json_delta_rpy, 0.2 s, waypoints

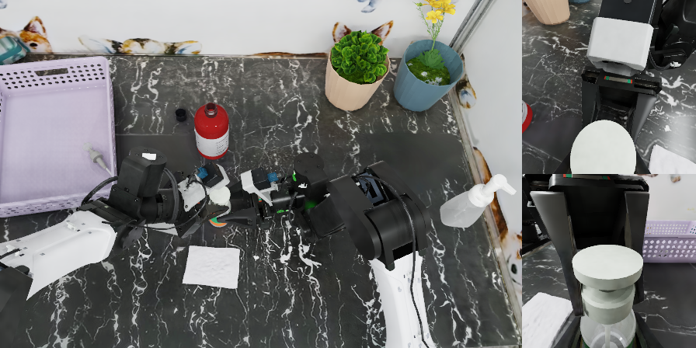R 335 4 53, -16 99 -3, 99 16 0, 45. L 333 9 92, 29 -79 -54, -94 -35 0, 35. Camera -4 2 858, 45 -9 -89, -5 -100 7

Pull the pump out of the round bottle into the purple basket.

{"right": {"position": {"x": 0.8, "y": -0.3, "z": 1.3}, "rotation": {"roll": 0.1, "pitch": -0.4, "yaw": -0.3}, "grip": 0.00}, "left": {"position": {"x": 9.3, "y": 8.1, "z": -1.2}, "rotation": {"roll": 0.4, "pitch": -0.2, "yaw": 18.0}, "grip": 0.00}}
